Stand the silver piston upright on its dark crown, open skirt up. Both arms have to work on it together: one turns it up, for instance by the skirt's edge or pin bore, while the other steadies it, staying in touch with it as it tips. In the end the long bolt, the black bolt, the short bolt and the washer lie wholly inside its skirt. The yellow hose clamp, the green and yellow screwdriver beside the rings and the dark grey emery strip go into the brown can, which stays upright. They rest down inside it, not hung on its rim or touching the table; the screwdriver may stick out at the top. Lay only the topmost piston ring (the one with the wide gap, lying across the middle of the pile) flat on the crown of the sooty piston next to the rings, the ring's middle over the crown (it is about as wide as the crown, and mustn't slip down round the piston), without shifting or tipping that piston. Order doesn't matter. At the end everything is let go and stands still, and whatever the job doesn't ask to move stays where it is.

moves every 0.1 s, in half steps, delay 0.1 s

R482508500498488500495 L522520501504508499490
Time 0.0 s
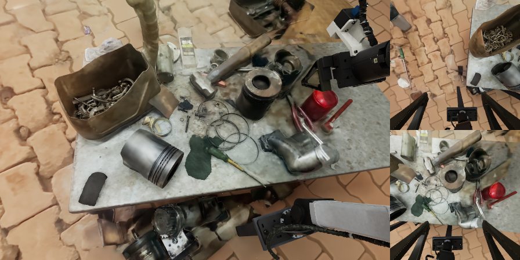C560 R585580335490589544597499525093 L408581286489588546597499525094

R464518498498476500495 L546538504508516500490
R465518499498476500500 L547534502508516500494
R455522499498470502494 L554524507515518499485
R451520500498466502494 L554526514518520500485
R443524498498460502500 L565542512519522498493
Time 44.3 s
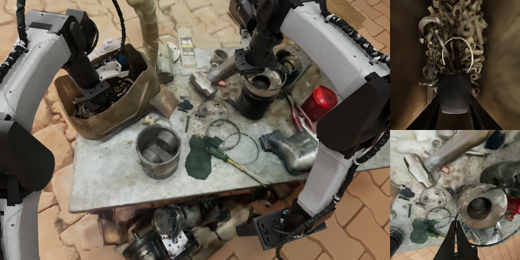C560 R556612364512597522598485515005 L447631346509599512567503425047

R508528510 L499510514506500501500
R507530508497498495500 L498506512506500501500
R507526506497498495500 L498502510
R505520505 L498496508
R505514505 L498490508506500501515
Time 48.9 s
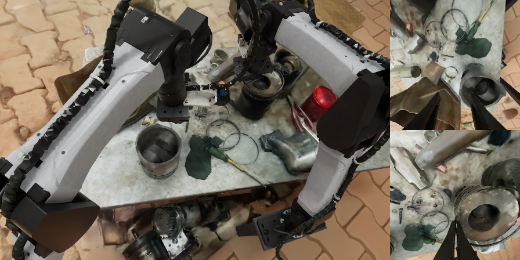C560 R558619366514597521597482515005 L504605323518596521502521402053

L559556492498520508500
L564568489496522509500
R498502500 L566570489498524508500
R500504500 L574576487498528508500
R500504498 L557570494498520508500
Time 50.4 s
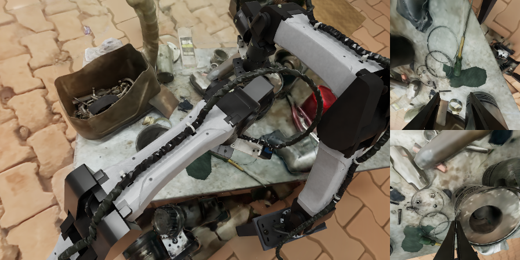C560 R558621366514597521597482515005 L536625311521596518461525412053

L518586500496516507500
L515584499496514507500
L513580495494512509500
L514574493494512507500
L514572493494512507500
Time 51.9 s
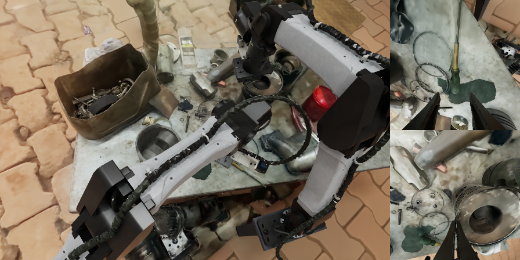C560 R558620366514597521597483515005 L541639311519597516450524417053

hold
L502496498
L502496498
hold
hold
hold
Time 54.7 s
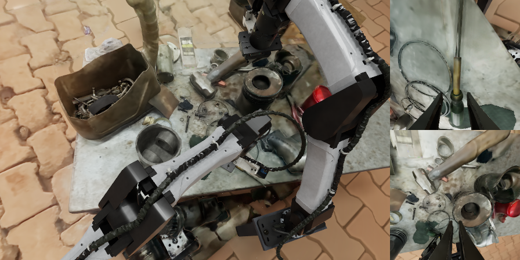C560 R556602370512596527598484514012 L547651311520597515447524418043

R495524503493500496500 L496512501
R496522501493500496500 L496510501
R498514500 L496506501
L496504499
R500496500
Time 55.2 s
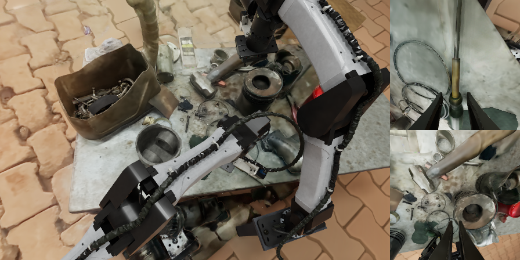C560 R556606371513596523597483515012 L547653311519597515447523418043

R500496500
hold
hold
L498500500500498500460
L498500500500498500460
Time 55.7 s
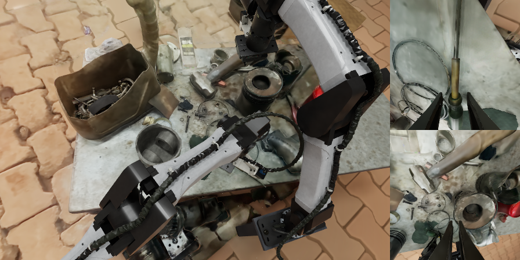C560 R556606371513596523597483515012 L546653311519597514448523418033

L500496502500500498479
L500494500500500500479
L500496500500500500479
L502494498
L500494500
L500494500
L500494500
L500496500
L502494500
L502494502
L502494502
L503494503
L503494503
L503496503
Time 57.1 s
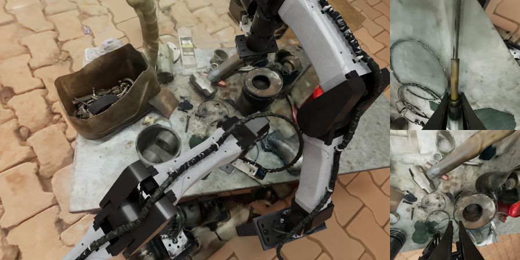C560 R556606371513596523597483515012 L546653311518597514448522418022

L503498503
L503500503
L503500503
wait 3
L498476500
L492450498
L482424496500496498490
L473406492500492500490
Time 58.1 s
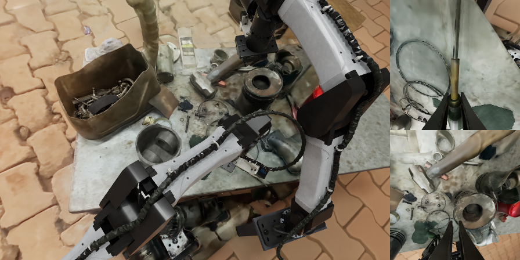C560 R556606371513596523597483515012 L547651311519597515448523418022

L473418490500492500490
L469394493501486496490
L462378494504478493490
L454364494506472491490
L462384496506478491490
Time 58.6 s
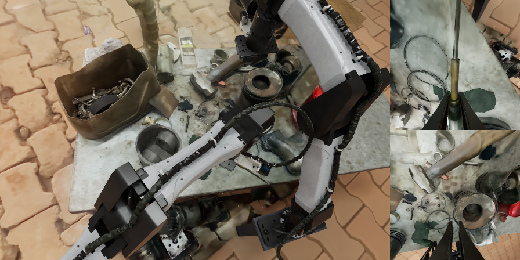C560 R556606371513596523597483515012 L543641309518598513454520414022

L457392491503476495490
L452406484500474498490
L447404481498470500490
L454408486500476498490
L445394490503474497490
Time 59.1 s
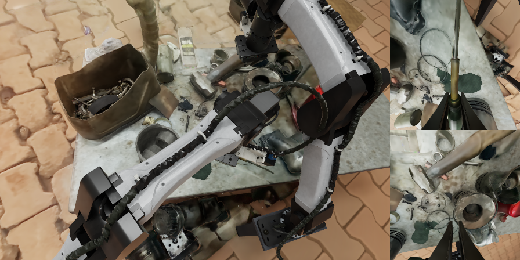C560 R556606371513596523597483515012 L538629308518597515465521409022

L433394490500470498490
L423396488498468502490
L409408495498466500490
L396424498498464500490
L391442502498466502490
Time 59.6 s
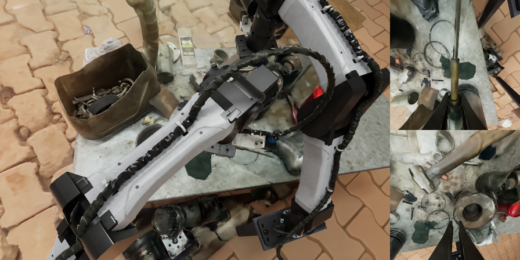C560 R556606371513596523597483515012 L529614308516597517483520403022

L396454511500468500490
L402468518500468498490
L402480520500470498490
L431478516503478497490
L434476515505478495490
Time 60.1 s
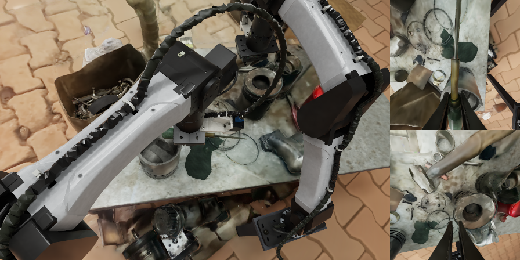C560 R556606371513596523597483515012 L509611311511598516504515401022

L431474516506478493490
L415478515503474495490
L434474515505480495490
R484504499500502502500 L431474516505480495490
R470508496501504504500 L430476514505478495490
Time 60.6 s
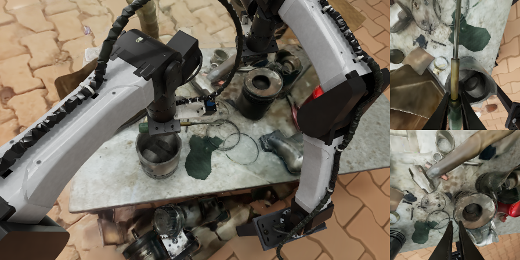C560 R556606371513596523597483515012 L495612316509598517519515403022

R458514495501504506500 L417478513503476495490
R465514499499504504500 L433476508503480497490
R464518494497506505505 L432474510503480495490
R458524493496508507505 L431476508503478497490
R449532489494508507500 L420476510501476496490
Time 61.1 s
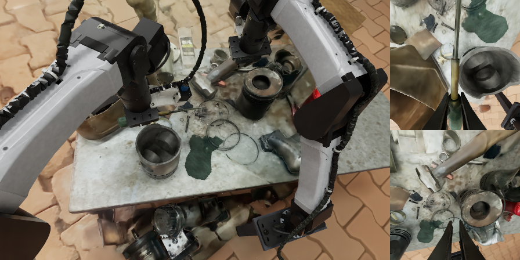C560 R550606368512596524598485513015 L482612321508598518533514407022

R457532491492506507500 L434476504503480497490
R456540487491508506500 L431476506501480496490
R454548484489510506500 L429474505501480496490
R446556476485510505500 L421474508499476496490
R453552482487508505500 L438474505501480496490
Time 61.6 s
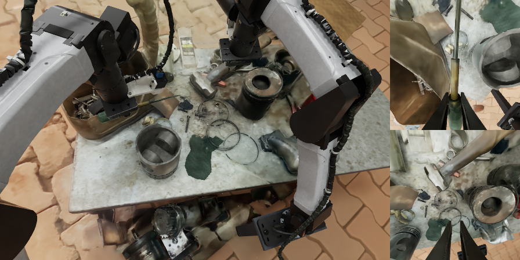C560 R544607365510597523599488509017 L470612325506598518545513412022

R455556480487508505508 L438474511500480498490
R456558478487510505508 L438482513497480497490
R448558475488510508500 L428484522497476497490
R455544482492508509500 L442494512494480499490
R451542479492508509500 L447492519497480497490
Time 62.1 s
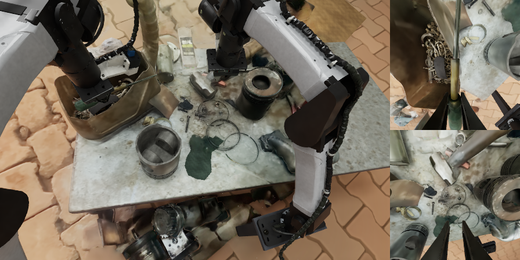C560 R536613360509598518599490506024 L456607331506598521558514420022

R450538477494510509500 L455484531503480497490
R445538472494510509500 L454476541507478495490
R436544464492510510500 L459508528497474495490
R429544458491512512500 L467540513487470493490
R443538470493512513500 L482550496483478494490
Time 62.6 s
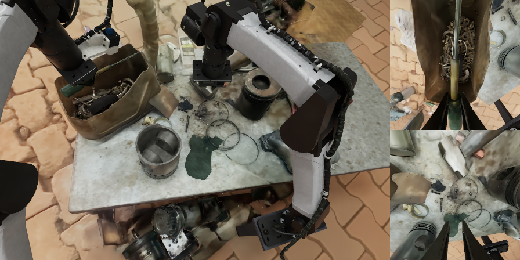C560 R526620353506599514600494502024 L445605341504596526571516432022

R442540467491512512500 L497556497482484496490
R438542466491514512500 L502556500484490501490
R447536472494512511500 L502546500485492501490
R442546465492512510500 L500546502491496502490
R440554463490512510500 L494534501
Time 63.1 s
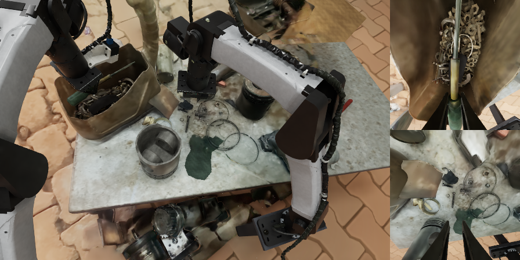C560 R516624346501599511600499497024 L444615342503598518577509437022

R449548471490512508500 L494522499
R450552473490510508500 L496516501
R457556479491510506500 L499512504508498502490
R461564480489510504500 L498508500508498502490
R469558483489508504500 L498492502510498502490
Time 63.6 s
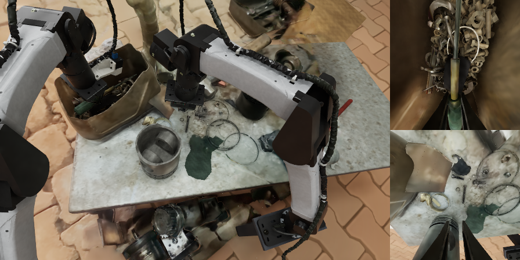C560 R507629340496600509600505492024 L444628342503599512578505437022

R472558486491506502500 L498482502512500502490
R478556489491506502500 L498478502512500502490
R480554490492504500500 L497480497510500502490
R479550492492504500500 L497482495510500502490
R482550490492504500500 L497484495508500502490
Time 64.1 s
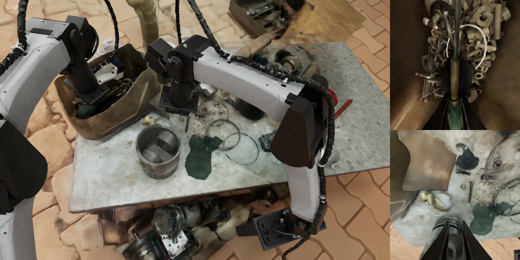C560 R504633337494599508599507488024 L444633343503599513578506438022

R484552488490504500500 L498484498508500502490
R486554489490502500500 L498486498508500502490
R488548491492502498500 L498486498508500502490
R489544494492500498500 L498484498505500503490
R491540494493500496500 L498484498
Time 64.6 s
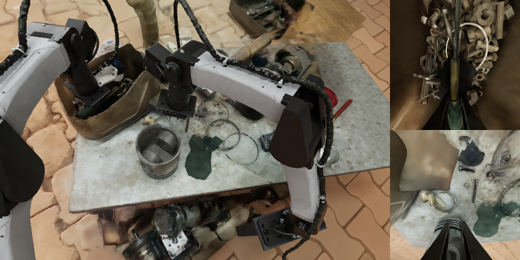C560 R502636336492599507599509486024 L444634343503599514578506438022

R495538495493500496500 L498484498505500503515
R495538495493500496500 L498484498505500503515
R495536495493500496500 L499484496505500503513
R497532495493500496500 L500484492
R499520496 L500486492
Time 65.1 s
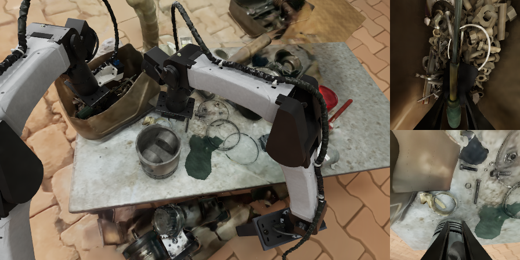C560 R501638336493600506599508486024 L444633344502599516578508438036

R498504498 L499490494
R498496500 L499496494
R500496500 L499500496
R500496500
R500496500
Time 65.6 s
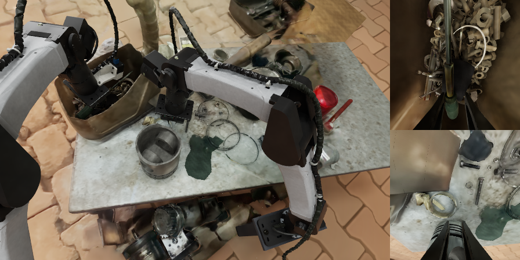C560 R501641335494600504599507486024 L444632343502598517578509438036

R500496500
R500496500
R500496500
R500496502
R500496502
hold
R500496502
hold
R500496502
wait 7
L500476498
L498450498
L499424496500496498500
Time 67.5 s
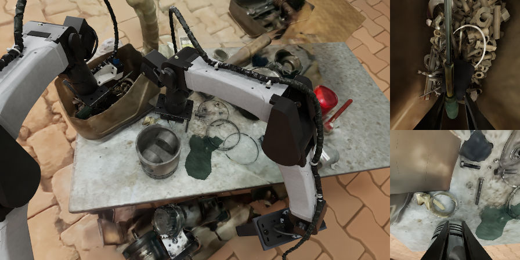C560 R501641336494600504599507486024 L444630343502599517578509438036

L499414496503492497500
L496426481501482496500
L495440464497474493500
L494448460497472493500
L488438450504468493500
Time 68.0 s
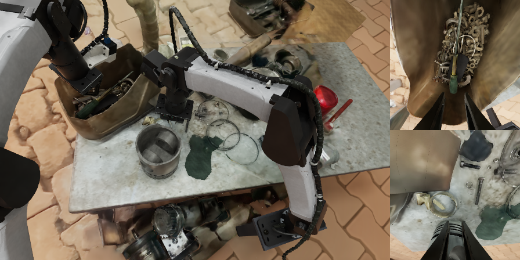C560 R501641335494600504599507486024 L444614341502598520583510444036

L482432441510466492500
L477442434510466492500
L471460437514464493500
L469480442516464493500
L471496445514464493500
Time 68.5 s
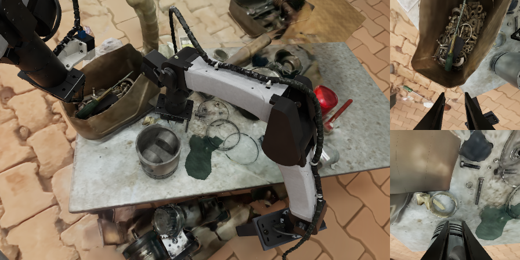C560 R501641335494600504599507486024 L441603325501597523592508462036

R500510500 L470496451518464494500
R500520500 L467498452520464494500
R502528500 L467500452520464494500
R502536500 L466498450520464494500
R502540500 L466500450517464495500
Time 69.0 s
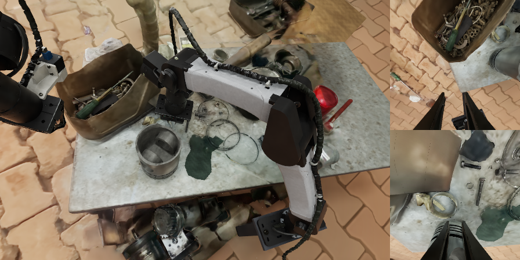C560 R501642335494600504599507486024 L436603307500596529598506482036

R499538504 L468502450515464495500
R499540504 L468502448515464495500
R499542504 L468502450515466495500
R500542502 L469502455513470497500
R502542502 L474500470511474498500
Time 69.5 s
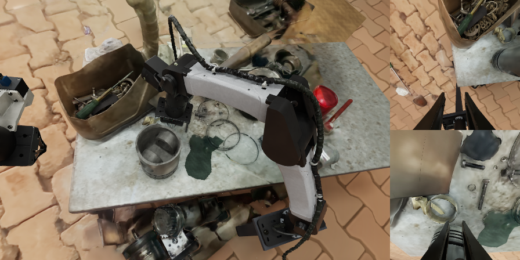C560 R501645336493600505599508486024 L431604292497593536600502504036

R502542500 L477502481509478498500
R504544499 L481506486507482497500
R504544499 L482506488506484499500
R505542497 L485502493506488499500
R507540497 L486502497506490499500
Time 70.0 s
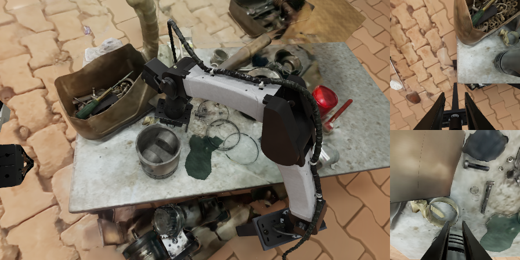C560 R500648336492600505599509486024 L428604284494592539599500515036

R507538497 L484502499504490499500
R507538497 L486504499504490499500
R504538499 L488502498504492501500
R507538497 L490502500504492501500
R507536497 L491502506
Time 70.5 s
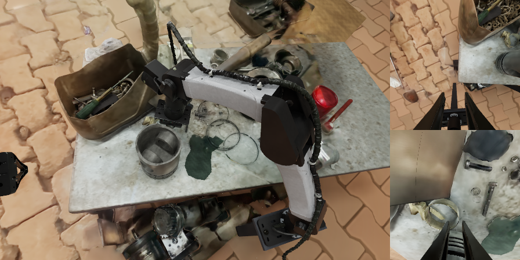C560 R500649336492600505599509486024 L427604281492591541598499520036

R507532495 L490502510
R507532495 L491504512
R507532495 L491504512
R507532495 L493504513
R507526497 L494504511
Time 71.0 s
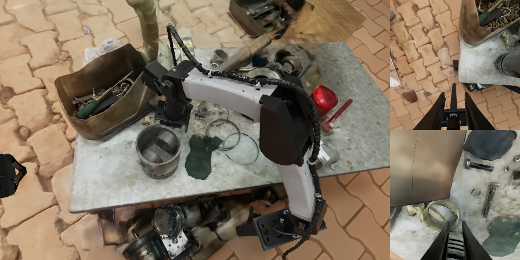C560 R500651336492600505599508486024 L426604280492590542598499522036

R504516499 L494504509
R502504500 L494502507
L497502503
hold
hold
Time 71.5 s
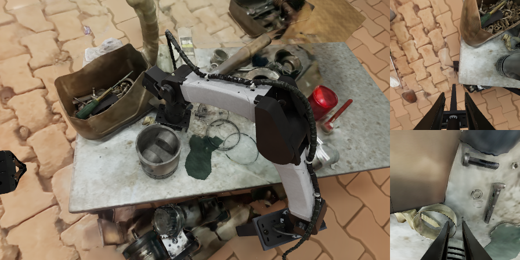C560 R501654336494600504599507486024 L426604282492590542597499523036

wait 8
R500498500500500500495
R500496500500500500495
R500498500500500500495
R500498502500500500495
R500498500500500500495
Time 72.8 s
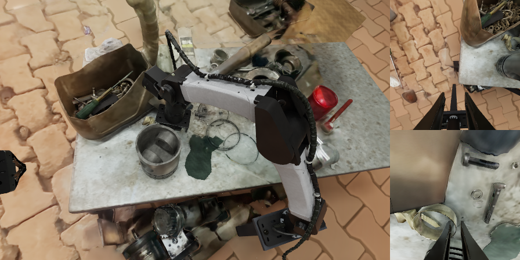C560 R501654336494600504599507486018 L426604282491590542597499523036

R500498500500500500495
R500498500500500500495
R500498500500500500495
R500498500500500500495
R500498500500500500495
